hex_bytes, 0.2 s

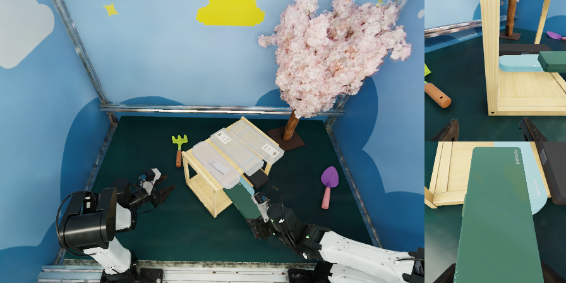R 173 808 330, -41 67 61, 83 0 56, 72. L -156 770 442, 76 16 63, 64 -2 -77, 54. Camera 877, 1 77 64, 100 -1 0

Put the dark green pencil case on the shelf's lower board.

8397188BC8687EA7B55BA800800800800800800682
